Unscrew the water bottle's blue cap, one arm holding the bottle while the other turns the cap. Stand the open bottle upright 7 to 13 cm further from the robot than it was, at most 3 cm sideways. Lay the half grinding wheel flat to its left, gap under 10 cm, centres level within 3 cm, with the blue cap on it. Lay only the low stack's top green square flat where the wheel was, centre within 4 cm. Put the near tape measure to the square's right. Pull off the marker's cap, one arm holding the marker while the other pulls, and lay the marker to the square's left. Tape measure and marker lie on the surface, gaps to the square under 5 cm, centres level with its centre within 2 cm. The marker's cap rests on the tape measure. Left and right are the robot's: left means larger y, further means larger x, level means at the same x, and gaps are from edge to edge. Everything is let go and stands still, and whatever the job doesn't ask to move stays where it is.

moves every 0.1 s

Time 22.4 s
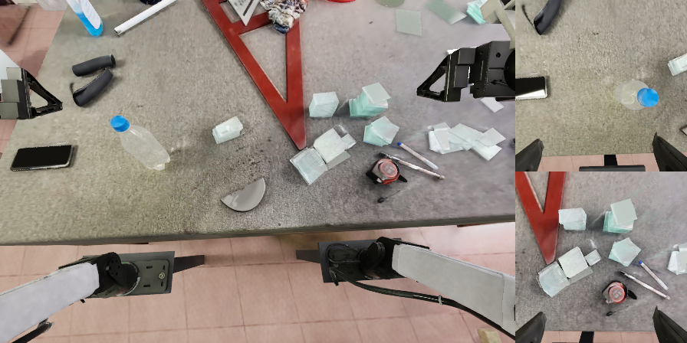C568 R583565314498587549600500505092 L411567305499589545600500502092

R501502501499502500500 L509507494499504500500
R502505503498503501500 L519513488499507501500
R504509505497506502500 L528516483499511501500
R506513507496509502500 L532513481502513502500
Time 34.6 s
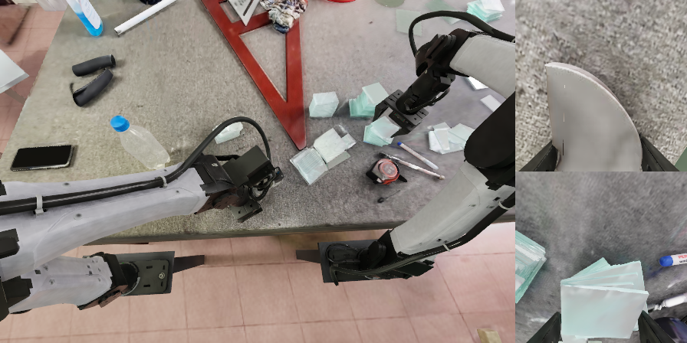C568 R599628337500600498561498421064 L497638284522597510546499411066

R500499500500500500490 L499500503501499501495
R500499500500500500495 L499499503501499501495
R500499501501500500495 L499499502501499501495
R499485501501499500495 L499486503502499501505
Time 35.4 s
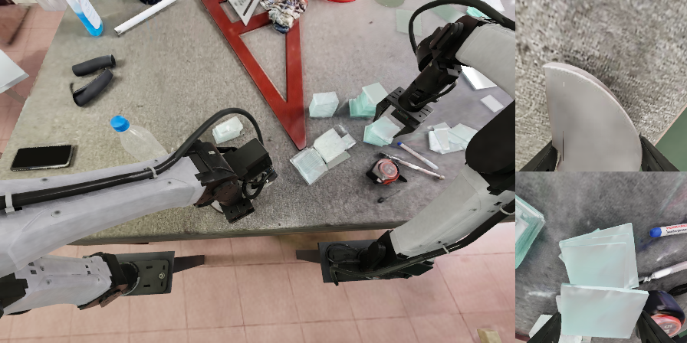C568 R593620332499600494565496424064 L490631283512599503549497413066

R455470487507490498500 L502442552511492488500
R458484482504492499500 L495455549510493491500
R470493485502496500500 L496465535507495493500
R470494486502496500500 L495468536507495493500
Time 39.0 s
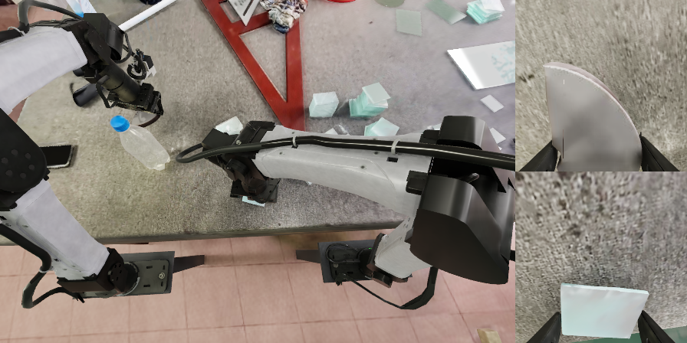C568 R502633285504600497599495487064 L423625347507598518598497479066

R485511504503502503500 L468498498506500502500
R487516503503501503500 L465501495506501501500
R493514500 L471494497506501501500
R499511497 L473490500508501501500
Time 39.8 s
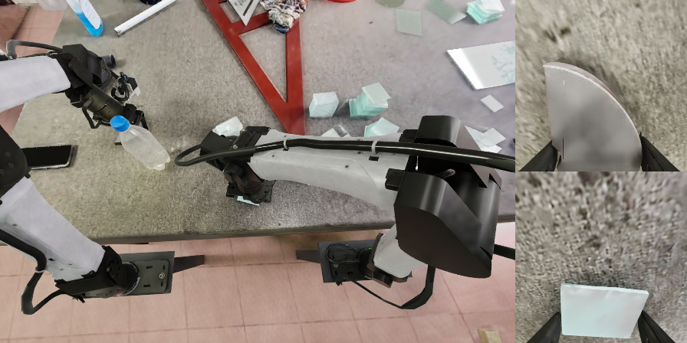C568 R499637287501600499599499487064 L408637341507598516598497478066

R499504498 L490485508509501501500
R500503498 L492488508508500502500
R500503499 L492490508507499502500
R500503499 L492492507506499502500
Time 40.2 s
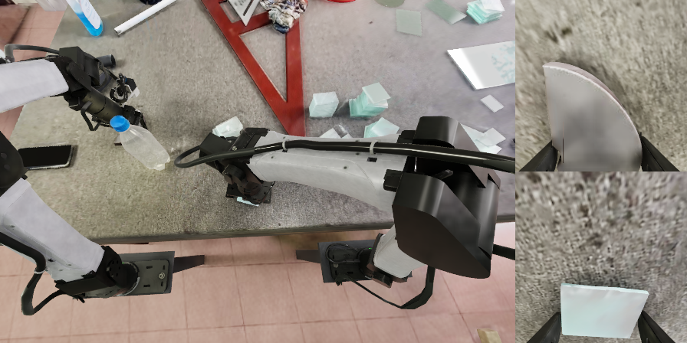C568 R499637286501600499599499487064 L407637341508598518597496477066

R500503499 L491495507506499502500
R500503499 L491498507505499502500
R500503499 L491501507505499502500
R500502499 L490501507505499502500
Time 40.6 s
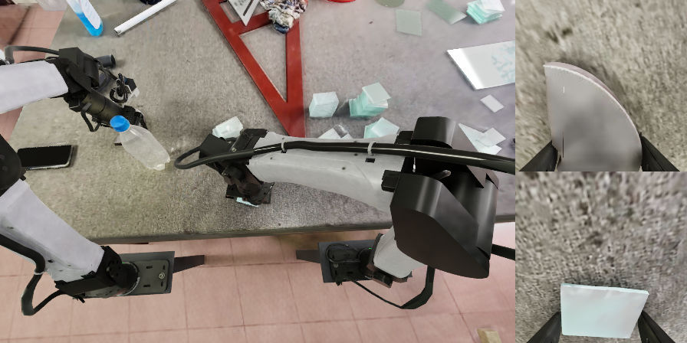C568 R499637286501600498599499486064 L407637341508598520597497477066

L491501506504499502500
L491500506504499502500
L491501506503499502500
L491501506503499502500
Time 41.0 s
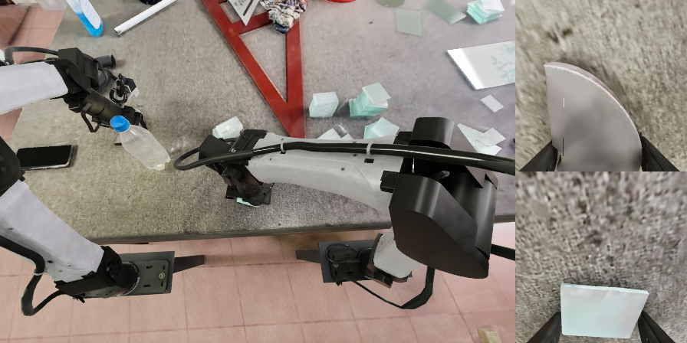C568 R499638286501600499599499486064 L407637341508598520597497477066

L490501507503499502500
L491500507503499502500
L491500507503499502500
L490500507503499502500
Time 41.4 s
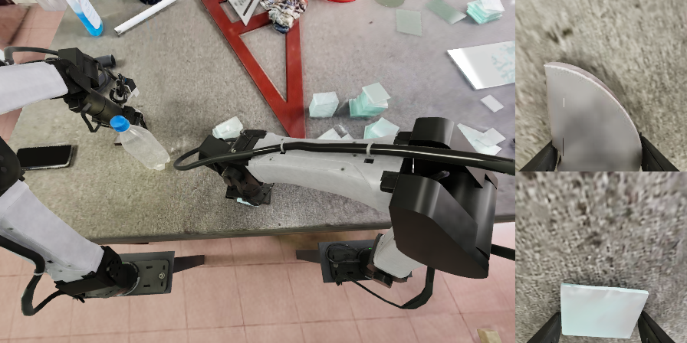C568 R499638286501600499599498486064 L407637341508598520597497477066

R500500500499500500529 L490500507503499502526
R500500500499500500529 L491500507503499502526
R500500500500500500516 L492500504502499502515
L494500504
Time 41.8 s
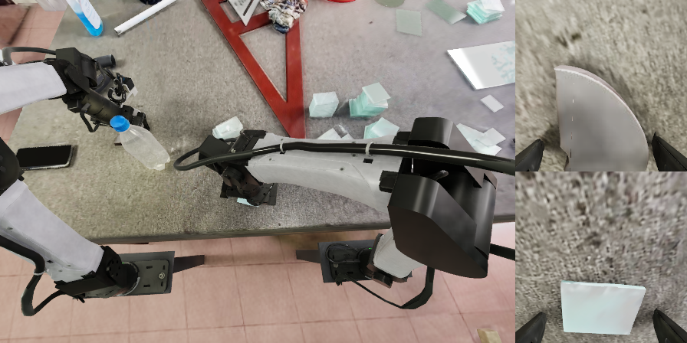C568 R499638286502600499599498486091 L406637342508597522597498477090

L495501504
L495501503
R500486500 L493488500
R499472500 L490476497
R490459505505496504500 L487454494502502503500
R475449512513493511500 L484432495505505504500
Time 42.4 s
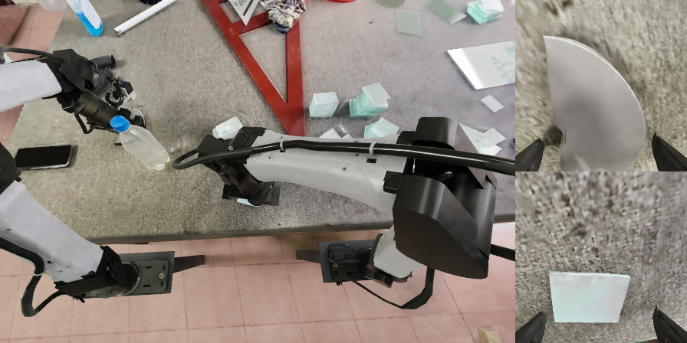C568 R500634285505600499599495487091 L405635336509599513597494476090

R468454515518489515500 L484421506512512508500
R476463513515490512500 L487433517516511508500
R477472514516489511500 L490440514514516509500
R477477514518487511500 L492447506510519510500
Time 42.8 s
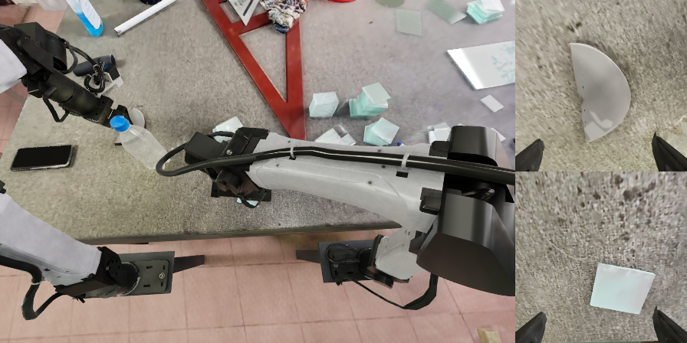C568 R492628288494599514600507496091 L404621335508598517593499464090

R475476513521485513500 L492443505511523511500
R480478511521484511500 L490436508513524512500
R482479512521484509500 L490434508514525513500
R482480512521484508500 L490435506514525513500
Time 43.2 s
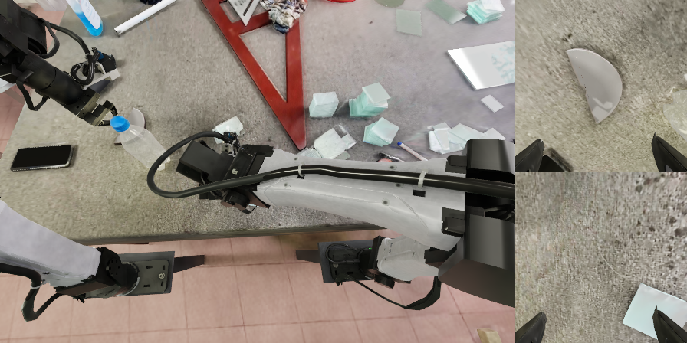C568 R483626292477592531597520513091 L403609334507598519582505442090

R482480512522484508500 L490437504513526513500
R482479511522484508500 L490438503513526513500
R483479511522484508500 L490438503513526514500
R482479511522484508500 L492438501512526514500
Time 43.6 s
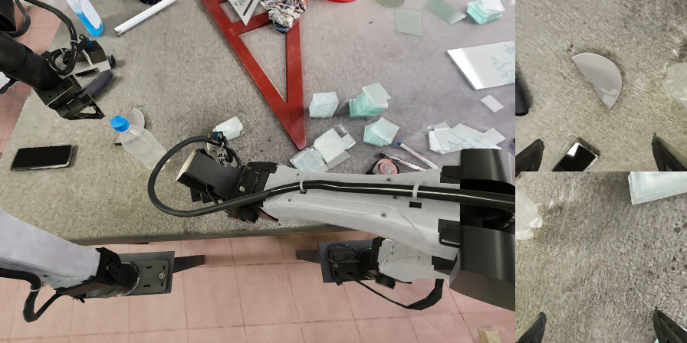C568 R474624296461580546591527532091 L403597333506597522563513424090

R483479510523484507500 L492437500513526514500
R482479509523484507500 L495440500513526513500
R482480508523484506500 L498443498512526513500
R482482509522484505500 L505449497511526512500
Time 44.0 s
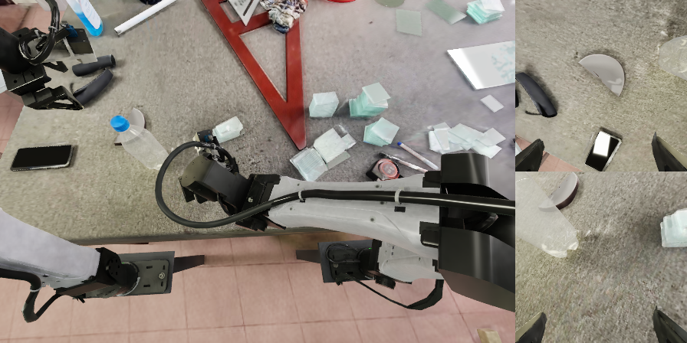C568 R466619299443561555581529551091 L403586332505597525540521411090

R482487508522484504500 L511453497511527512500
R481493508522484503500 L518460495510527512500
R482501507521484502500 L526462495510527512500
R481503505521483501500 L532465493509527512500
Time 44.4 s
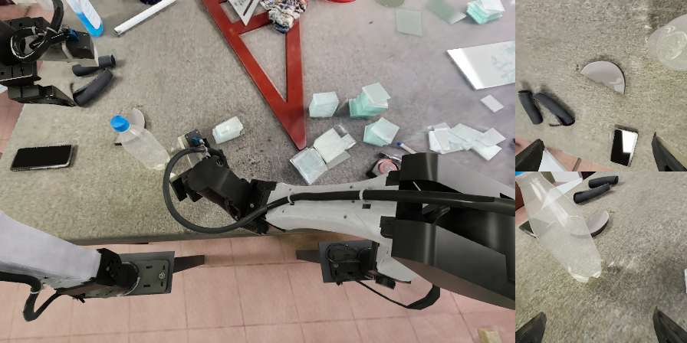C568 R458614302429540559570524567091 L409580330505596526513525404090

R481501507521483501500 L533468492509526511500
R480500508521483502500 L533471492508526511500
R479500507521483503500 L533474491507525511500
R480500506520484502500 L532477490507524511496
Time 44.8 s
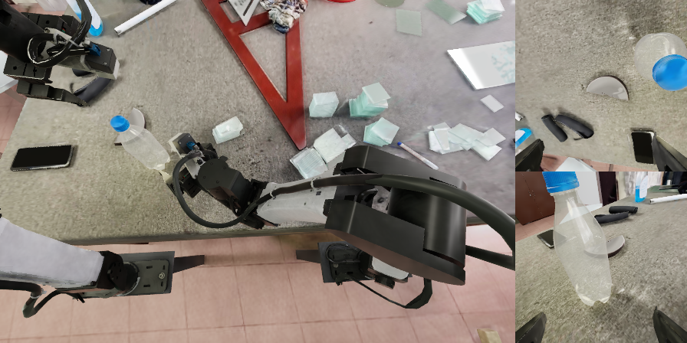C568 R452614305419522555558514580091 L421577328505596526483527405090

R481498505517485502500 L528478491507521510500
R482492504515488502500 L520479491506517508500
R484487504511491503500 L515482492505514507500
R487484504508493503500 L513482494506512506500
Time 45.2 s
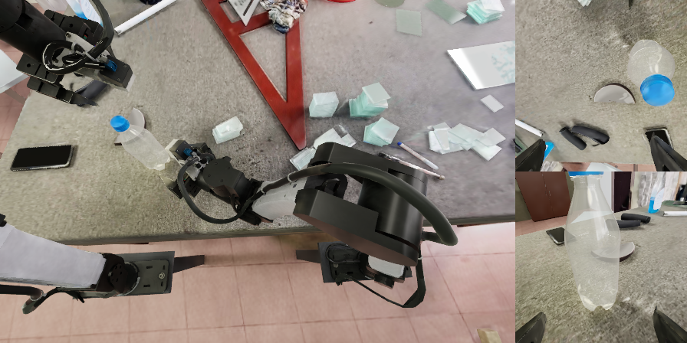C568 R449616305414516549550505586091 L429576326505597526464526410087

R490485505506495503500 L512481495507510505500
R492485506506496503500 L510481495507508505500
R492486506505497503500 L508480495507507504500
R492486507505497503500 L507480495506506504500
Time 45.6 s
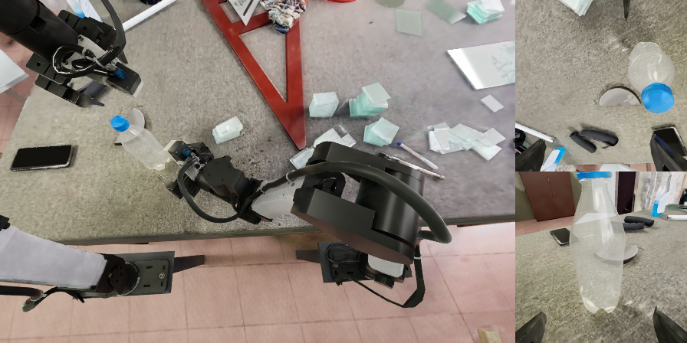C568 R448616305413515547548504588091 L433576326505597525455525414087

R491486507505497504500 L506480495506505503500
R491485508506497504500 L506480497507505503500
R490486508506496504500 L503480499508503503500
R490485508507496504500 L501480500508502502500
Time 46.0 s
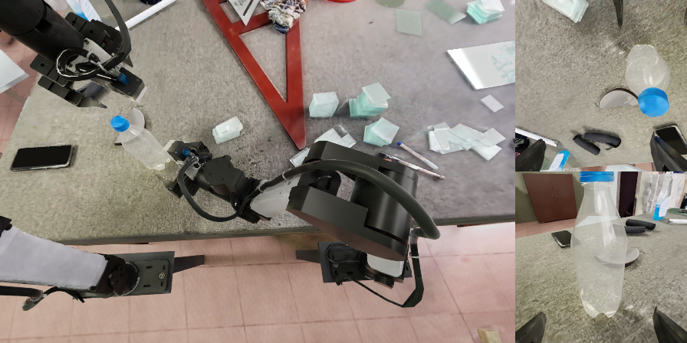C568 R447616305412512546547502588091 L435576325504597524451523416087

R491485507506497504500 L499480500508501502500
R492487506505497503500 L499480500508500501500
R493487506504498502500 L499480500508500501500
R494486506504498503500 L500480500508500501500
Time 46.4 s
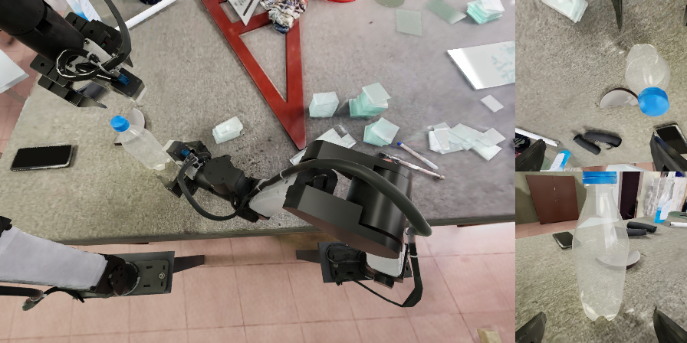C568 R446616305412511545546501589091 L435576325504597524451523416087

R494486506504498503500 L500480500508500501500
R494486506504498503500 L499480500508500501500
R494487506504498502500 L500480500508500501500
R494487506504498502500 L500480500508500501500
R494487507504498503500 L499480500508500501500
R494486506503498503500 L500480500508500501500
R494487507503498503500 L499480500508500501500
R494487507503498502500 L500480500508500501500
R494487507503499502500 L500480500508500501500
R494486507503499503500 L500480500508500501500
R494486507503499503500 L500480500508500501500
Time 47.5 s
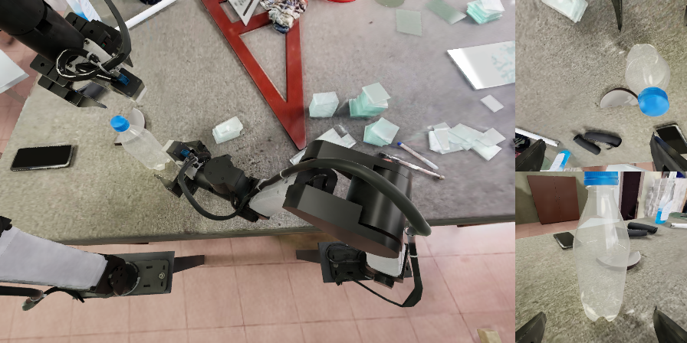C568 R446615305411511545545501589091 L435576325504597524450523416087

R494487506503499503500 L499480500508500501500
R494487506503499502500 L499481500507500501500
R494487507503499502500 L499486500505500501500
R494487506503499503500 L500491500503500500500
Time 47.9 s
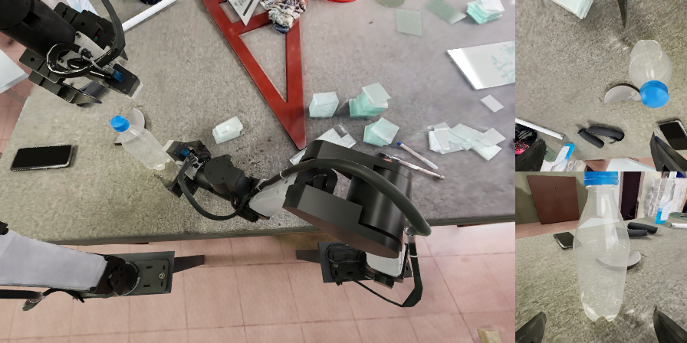C568 R446615305411511545545501589091 L434572325503596529450526417087

R494487506503499503500 L500494500
R494487506503499502500 L500494500
R494487507503499502500 L500494500
R494487507503499503500 L500494500
R494486506503499503500 L500494500
R495487507503499502500 L500494500
R484489511503499503500 L500494500
R473492515503498503500 L500495499
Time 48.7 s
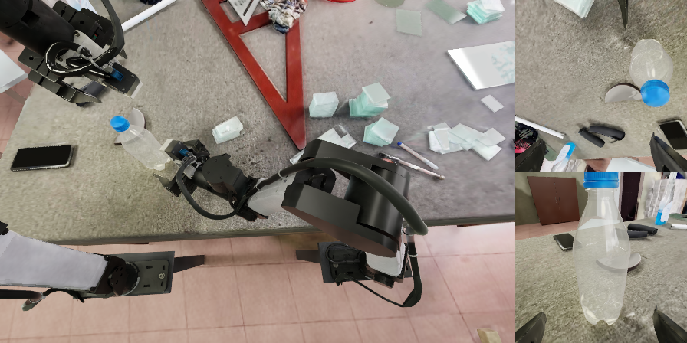C568 R444615306411510545545501589091 L434572325503596529450527418087

R466495519503498502500 L500496499
R467497518503498501500 L500496499
R471494516503498502500 L500496499
R475491514503498502500 L500496499
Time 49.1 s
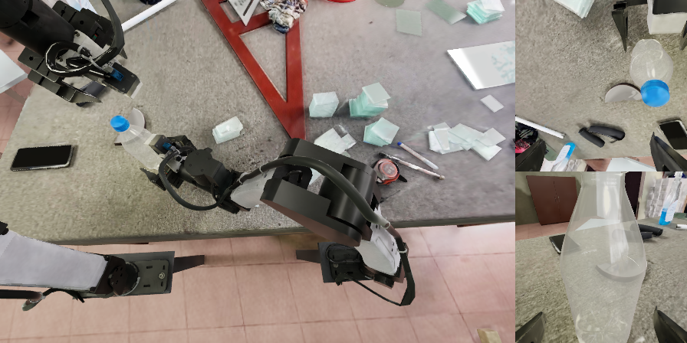C568 R435618310411510545545501589091 L434572325503596529450527418087

R482490511503498502500 L500496499
R484490510503498502500 L500497499
R485490510503498502500 L500498499
R485490510503498502500
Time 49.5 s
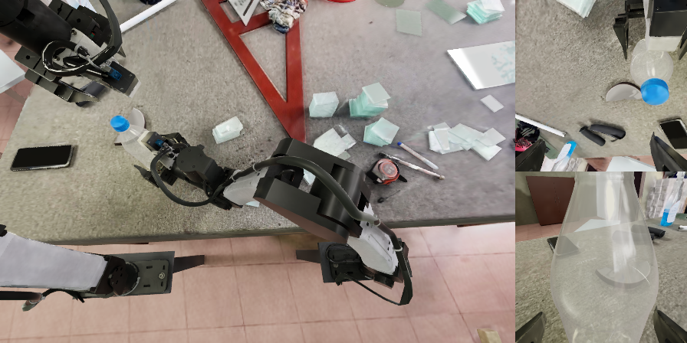C568 R431618312411510545545501589091 L434571325504595530450528418087

R486490509503498502500
R487490509503498502500
R487490509503498501500
R487490509503498501500
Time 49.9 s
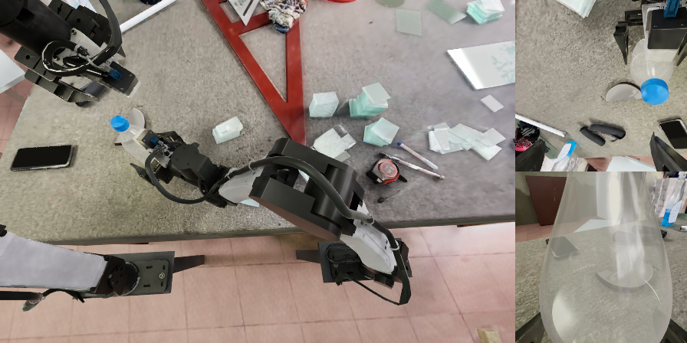C568 R428618314411510545545501589091 L434571325504595530450528418087

R489489508503498502500
R492489506503498502500
R494490506503498501500
R495490505503498501500
